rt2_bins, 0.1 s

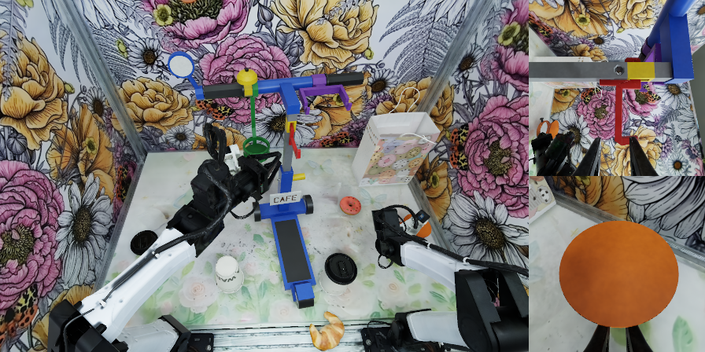R 282 -396 63, 43 -66 -61, -84 -54 -1, 16. L 328 30 392, 67 -74 1, 0 1 100, 27. Camera -109 72 860, 64 -2 -77, -3 -100 0

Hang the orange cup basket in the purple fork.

0 128 128 128 128 128 128 247 128 128 128 128 128 128 181
